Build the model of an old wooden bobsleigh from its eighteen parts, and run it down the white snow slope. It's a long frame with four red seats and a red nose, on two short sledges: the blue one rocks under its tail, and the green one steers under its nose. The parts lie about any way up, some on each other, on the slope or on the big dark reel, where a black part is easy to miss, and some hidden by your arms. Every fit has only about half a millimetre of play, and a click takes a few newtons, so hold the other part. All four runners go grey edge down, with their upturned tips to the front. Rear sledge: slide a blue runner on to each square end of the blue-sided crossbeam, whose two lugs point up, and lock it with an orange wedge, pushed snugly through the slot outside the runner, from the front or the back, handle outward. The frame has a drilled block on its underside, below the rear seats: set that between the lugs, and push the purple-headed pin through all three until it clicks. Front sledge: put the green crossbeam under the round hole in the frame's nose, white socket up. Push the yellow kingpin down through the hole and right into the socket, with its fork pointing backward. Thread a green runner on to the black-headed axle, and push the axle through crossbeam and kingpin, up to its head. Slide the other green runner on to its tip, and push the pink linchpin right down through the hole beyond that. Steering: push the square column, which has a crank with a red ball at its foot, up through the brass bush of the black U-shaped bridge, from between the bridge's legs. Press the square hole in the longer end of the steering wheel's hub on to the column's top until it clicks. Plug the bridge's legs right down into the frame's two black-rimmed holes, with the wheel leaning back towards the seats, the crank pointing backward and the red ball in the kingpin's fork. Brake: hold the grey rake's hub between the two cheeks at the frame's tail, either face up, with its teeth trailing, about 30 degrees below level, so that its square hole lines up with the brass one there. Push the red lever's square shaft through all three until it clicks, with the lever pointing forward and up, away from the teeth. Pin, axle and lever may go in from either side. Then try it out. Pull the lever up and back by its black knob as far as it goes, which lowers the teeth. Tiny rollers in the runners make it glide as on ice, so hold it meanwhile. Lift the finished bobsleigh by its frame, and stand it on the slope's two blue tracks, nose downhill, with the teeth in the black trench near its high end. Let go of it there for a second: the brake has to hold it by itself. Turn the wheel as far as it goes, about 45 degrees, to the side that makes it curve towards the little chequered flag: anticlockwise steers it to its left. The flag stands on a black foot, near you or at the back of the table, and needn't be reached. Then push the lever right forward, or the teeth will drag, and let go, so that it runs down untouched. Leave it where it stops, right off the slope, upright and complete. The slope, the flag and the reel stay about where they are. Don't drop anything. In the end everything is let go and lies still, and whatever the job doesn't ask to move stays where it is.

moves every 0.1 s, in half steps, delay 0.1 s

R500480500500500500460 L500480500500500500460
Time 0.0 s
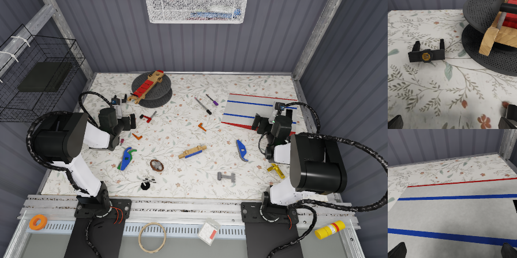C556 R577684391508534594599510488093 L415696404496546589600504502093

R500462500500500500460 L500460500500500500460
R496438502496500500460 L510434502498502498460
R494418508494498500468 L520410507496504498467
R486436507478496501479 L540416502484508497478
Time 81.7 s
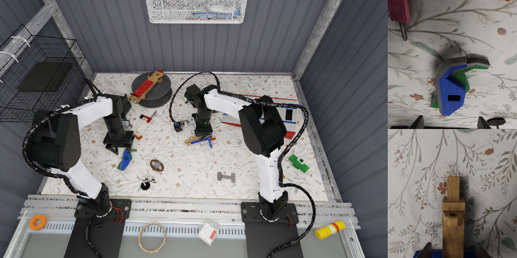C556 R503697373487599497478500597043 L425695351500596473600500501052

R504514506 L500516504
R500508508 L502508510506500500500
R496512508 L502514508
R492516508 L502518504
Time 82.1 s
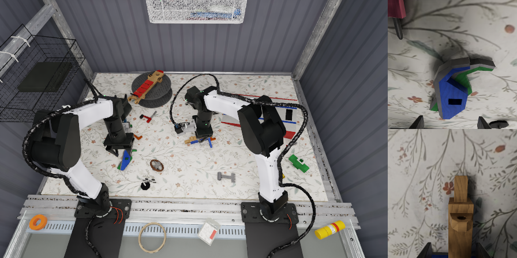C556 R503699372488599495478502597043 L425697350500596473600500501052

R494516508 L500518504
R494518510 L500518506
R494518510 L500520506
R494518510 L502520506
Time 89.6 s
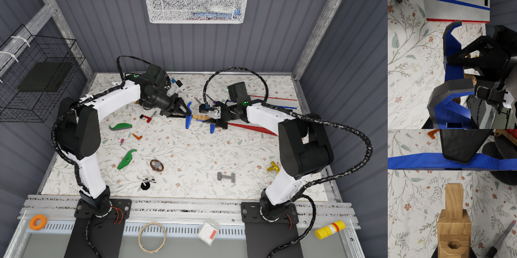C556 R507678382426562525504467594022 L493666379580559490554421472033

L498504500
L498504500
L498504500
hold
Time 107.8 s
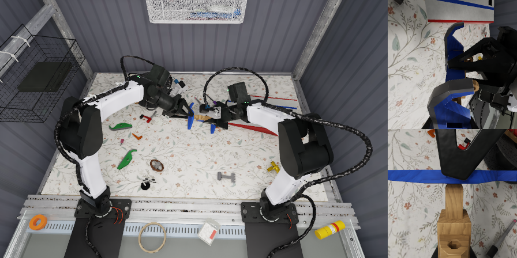C556 R507678383426563525505467594022 L495668379579561491557423470033

L500502500
hold
L504502500
L508502498
L506502498
L506502498
L506502500
L508504500
L508504502
L508504502
L508504502
L508502500
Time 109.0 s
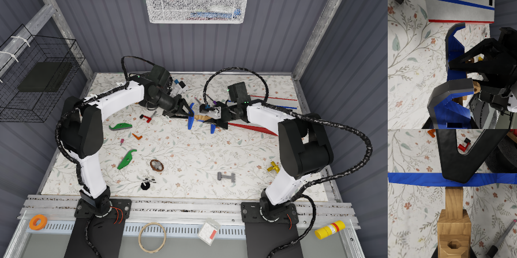C556 R507678382426563525505467594022 L495668380579561491557423471033

L508502500
L508502500
L506504500
L506504500
L502504500
L502504500
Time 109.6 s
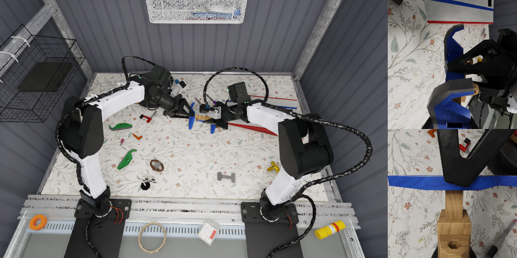C556 R507678382426563525505467594022 L496668380579561491556423471033

hold
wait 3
L506506500
L512510501
L516512501
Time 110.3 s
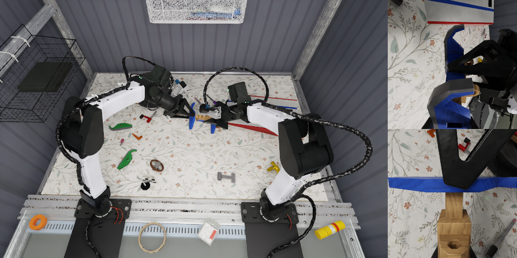C556 R508678383426563525505467594022 L496669380579561491556423471033

L516512501
L510508502
L506506500
L504504500
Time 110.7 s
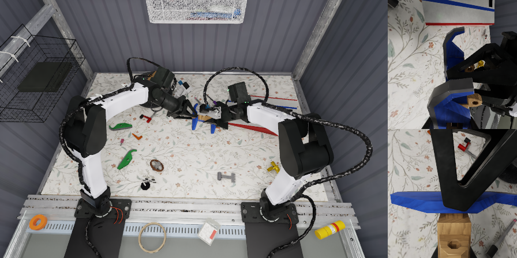C556 R508678383426563525505467594022 L499670380579561491556423470033

L504504500
L504504500
L506506502
L506506502
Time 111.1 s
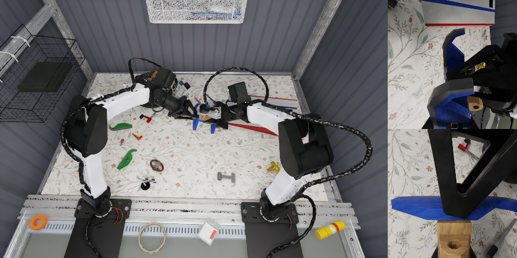C556 R508678382426563525505467594022 L500671380579561492556423470033

L504504502
L504504500
L502504500
L502504500
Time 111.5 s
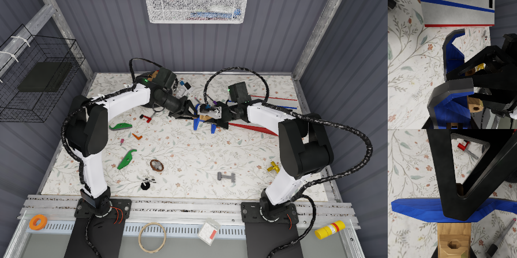C556 R508678383427563526505467594022 L500671381579560492556423471033

L502504500
L502504500
L502504500
hold
R496498500
R496498500
R496498500
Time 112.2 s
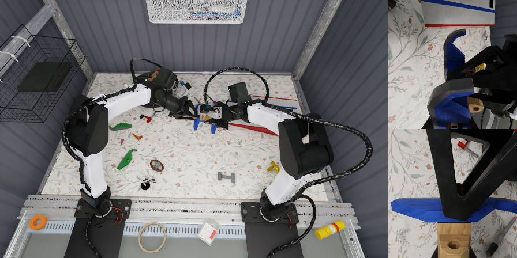C556 R508679383427564526505468594022 L501672381579561491556423471033

R494496500
R494498498
R494498498
R494498500
R494498500 L496500500498500500523
R496498498 L492498502498500500523
R496498498 L490498502498500500521
R506508498 L486490505
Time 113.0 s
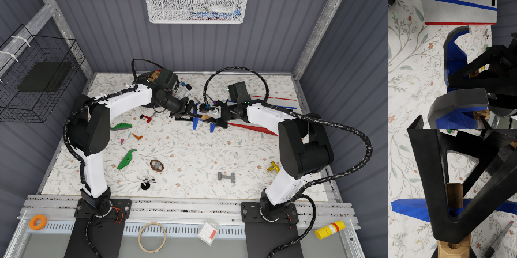C556 R507677383425561526505466594022 L501673380578561490557423471054

R506508498 L486488505
R506508498 L486488505
R506508498 L488488505
R506508498 L488488505
R506508498 L488488505
R506508498 L490488504
R506506498 L492488502
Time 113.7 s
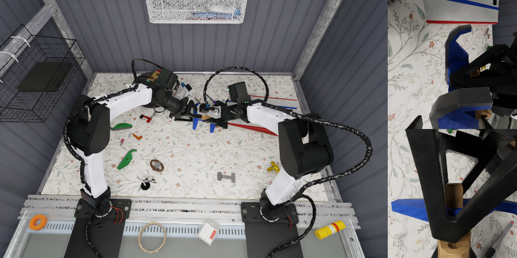C556 R507677383425561526505466594022 L501673380578562490557423472055

R506506498 L494488504
R504506498 L496486504
R504506500 L500486502
R504504500 L502486500
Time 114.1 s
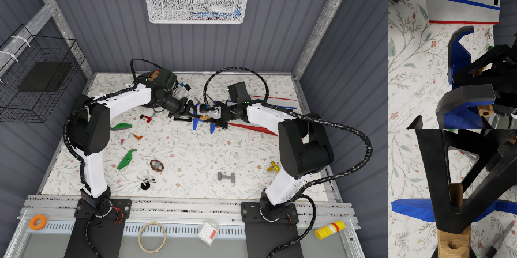C556 R507678383426562525505467594022 L500673380578562490558423472055

R504504502 L502488500
R504504502 L502488500
L502490500
L500490502
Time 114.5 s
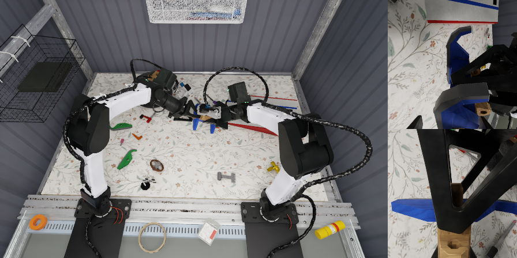C556 R507678382426562525505467594022 L500673380578562490557423472055

L500494502
hold
hold
hold
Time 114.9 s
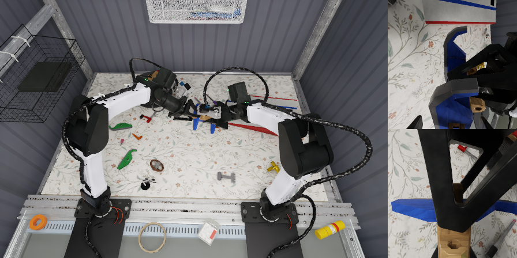C556 R507678383426562525505467594022 L500672380579561490556422472055

L488490503
L474480503
L458468510506498506500
L451462512511498512500
L445462515521500519500
L439470519529500529500
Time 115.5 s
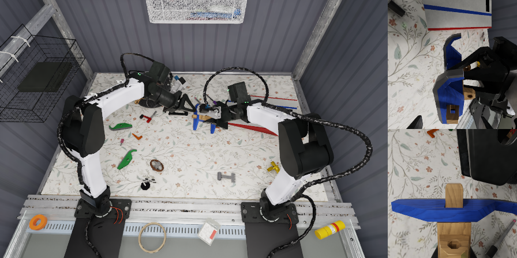C556 R507678383426562525505467594022 L495665383579561494556424468055

L429482521534500537500
L423490524536500542500
L411508520532502549500
L403524516528502553500
